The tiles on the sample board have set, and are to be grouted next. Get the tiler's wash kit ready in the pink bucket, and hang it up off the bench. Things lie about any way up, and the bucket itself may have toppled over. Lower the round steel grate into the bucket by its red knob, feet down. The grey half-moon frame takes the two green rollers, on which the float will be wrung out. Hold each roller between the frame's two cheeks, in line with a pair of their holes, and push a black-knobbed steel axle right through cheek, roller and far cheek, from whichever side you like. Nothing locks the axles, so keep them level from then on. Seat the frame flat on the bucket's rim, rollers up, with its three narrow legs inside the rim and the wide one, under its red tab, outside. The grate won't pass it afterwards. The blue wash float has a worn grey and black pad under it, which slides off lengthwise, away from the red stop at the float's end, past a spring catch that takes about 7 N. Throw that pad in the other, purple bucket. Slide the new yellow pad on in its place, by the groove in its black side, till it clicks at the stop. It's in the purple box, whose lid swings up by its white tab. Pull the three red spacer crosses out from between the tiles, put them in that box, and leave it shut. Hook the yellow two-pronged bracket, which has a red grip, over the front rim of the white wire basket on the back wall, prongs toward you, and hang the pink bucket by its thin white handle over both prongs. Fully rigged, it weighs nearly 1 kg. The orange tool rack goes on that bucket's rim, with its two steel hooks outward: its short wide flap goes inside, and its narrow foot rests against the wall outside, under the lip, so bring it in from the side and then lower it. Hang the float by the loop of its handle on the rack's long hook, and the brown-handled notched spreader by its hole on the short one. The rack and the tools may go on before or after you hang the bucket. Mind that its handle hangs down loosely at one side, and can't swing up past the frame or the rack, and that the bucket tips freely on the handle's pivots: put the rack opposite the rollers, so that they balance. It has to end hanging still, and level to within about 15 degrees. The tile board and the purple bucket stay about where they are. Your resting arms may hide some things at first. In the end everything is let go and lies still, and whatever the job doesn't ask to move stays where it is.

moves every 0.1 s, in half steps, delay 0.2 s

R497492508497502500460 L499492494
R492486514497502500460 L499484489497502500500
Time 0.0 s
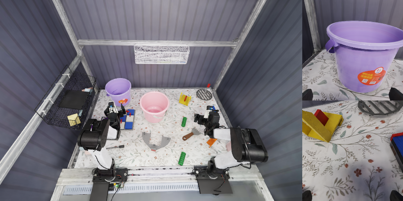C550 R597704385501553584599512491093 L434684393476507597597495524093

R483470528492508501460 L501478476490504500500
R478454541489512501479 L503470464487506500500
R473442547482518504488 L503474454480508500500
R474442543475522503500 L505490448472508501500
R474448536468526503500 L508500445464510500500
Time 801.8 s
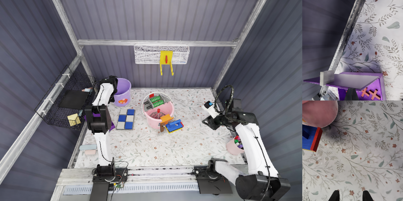C550 R582666350464582545581503559028 L410680392439579505574554539000

L489506507488510493500
L491506505488510493500
L496506502491508493500
L498506503492508494500
L496508505492508494500
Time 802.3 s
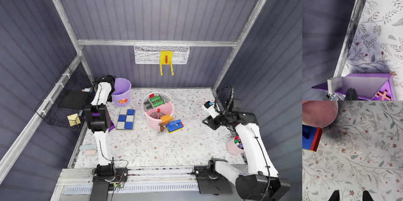C550 R582666350464582545581503559028 L406679392440580502576557532000

L499508504492506494500
L502508504495504493500
L506506502497502495500
L509504502498502493500
L508504503498502493500
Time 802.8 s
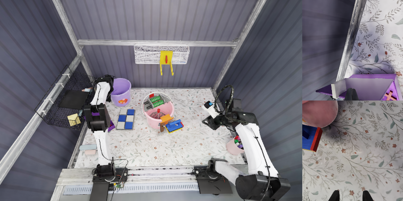C550 R582666350464582545581503559028 L404680393440580501577558528000

L509504505499502494500
L509506505499502494500
L508508503499502494500
L508508503499502494500
L509508502499502494500
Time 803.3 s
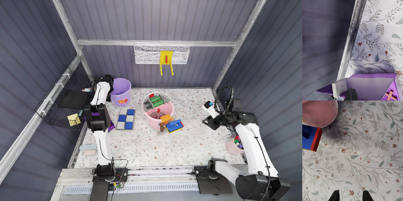C550 R582666350464582545581503559028 L404679393440580501577558527000

L509508502498500493500
L509508502498500493500
L509508502499500494500
L509506502501500493500
L509506502501500493500
L509506502501500493500
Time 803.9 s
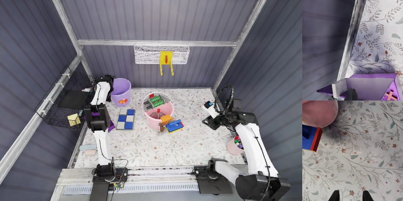C550 R582666350464582545581503559028 L404680393440580501577558527000

L509506502501500493500
L509506502501500493500
L506506502
L504504501
hold
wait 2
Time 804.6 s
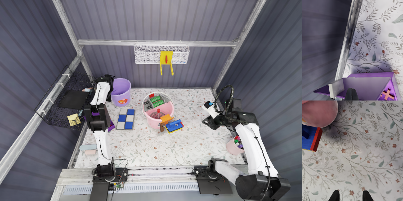C550 R582666350464582545581503559028 L405680393442581501579556527000

L499504502
L496506502
L489514504
L483524505
L479534504
L478540506
L484532508
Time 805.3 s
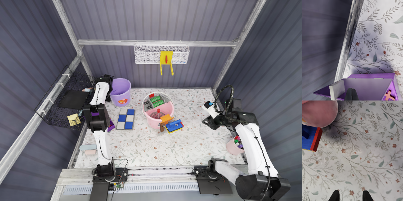C550 R582666350464582545581503559028 L403681392442582500579555528000

L487524510
L490524510
L491524508
L492520507
L491520505
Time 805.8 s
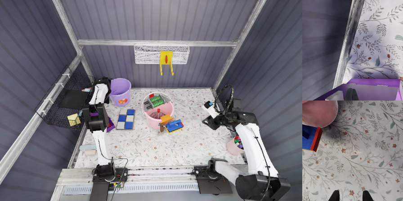C550 R582666350464582545581503559028 L400686392442582500579555527000

L491522505
L492520504
L493516505
L495514506
L496514505
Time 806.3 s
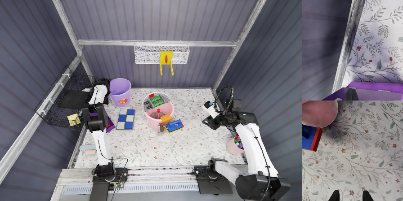C550 R582666350464582545581503559028 L398688393442582500579555527000

L498512503
L500512503
L500512503
L500510503
L500510503
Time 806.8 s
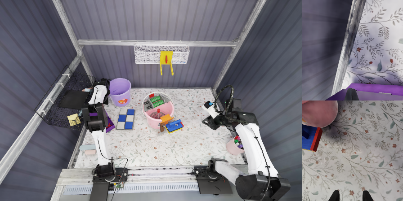C550 R582666350464582545581503559028 L398689393442582501579555528000

L500512503
L502510501
L500510503
L500510503
L500510503
L500510503
L500510503
L500510503
L502510501
L500508500
L500506500
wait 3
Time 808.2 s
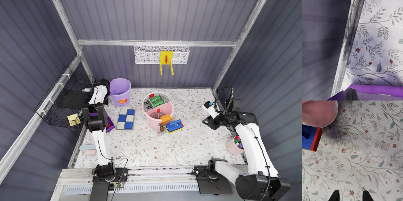C550 R582666350464582545581503559028 L398690393442582501579555527000

L504500498
L508500496
L514496488
L523492480
L531486463498496499500
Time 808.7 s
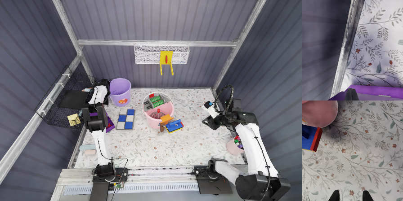C550 R582666350464582545581503559028 L398690394442582501579555527000

L541478451500494497500
L549472447502492497500
L553466445504492498500
L552464447507490498500
L550466445507490498500
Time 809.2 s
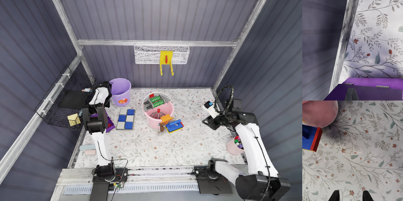C550 R582666350464582545581503559028 L401692387442582498578556527000

L549474444507488498500
L547480443507488498500
L546490445507486498500
L545494446508486496500
L542502449510486497500
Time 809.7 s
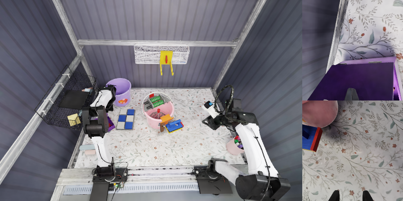C550 R582666350464582545581503559028 L410692377443582495577555532000

L541506454510486497500
L538512461511486499500
L536516470512486497500
L533518475512486497500
L528518481514486498500
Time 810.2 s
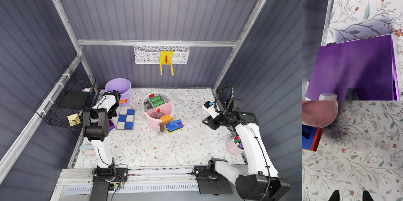C550 R582666350464582545581503559028 L416698368445583490576555536000

L523512487514488498500
L519510492514488498500
L514498498514492498500
L513498500511494499500
L513498500510494500500
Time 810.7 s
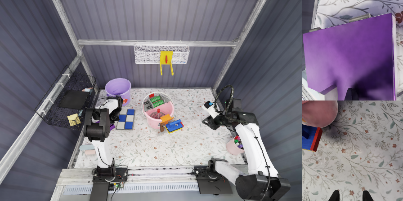C550 R582666350464582545581503559028 L420705363446583488574553542000

L513498500508496499500
L513502500508496499500
L511504499506496499500
L511504499506496499500
L510502500
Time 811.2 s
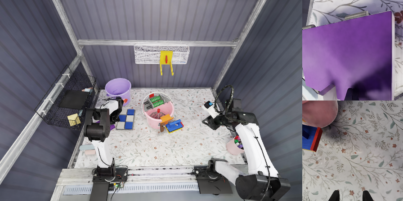C550 R582666350464582545581503559028 L420708363447584489573551546000

L510504497
L510504497
L510504497
L510502497
L510502497
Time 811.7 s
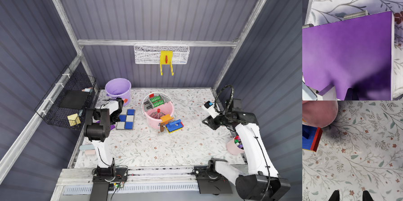C550 R582666350464582545581503559028 L420708363447584489572551547000

L510502497
L510502497
L510502497
L510504497
L508502499
L507502498
L507502498
L507502498
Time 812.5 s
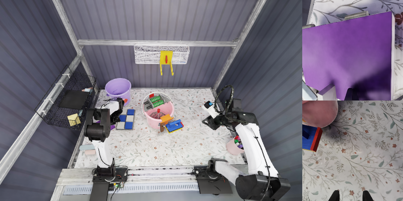C550 R582666350464582545581503559028 L421708363445583490571552547000

L507502498
L507502498
L507502498
L507502498
L507502498
L507502498
L507502498
L507502498
L506502499
L504502498
L504502498
L504502498
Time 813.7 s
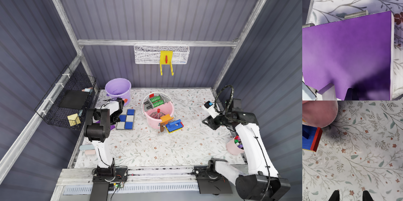C550 R582666350464582545581503559028 L421708363446584490571551548000

R494496508504496498500 L503496500
R485494516507492495500 L504492501500498497500
R467490530511486489500 L509478502
R449486542514480483500 L509466505501500498500
R440478554519478479500 L513454505
R441470563524480476500 L509442507503500505500
R456470557523488480500 L498438509505500509500
R456468557523488480500 L491434508505498514500
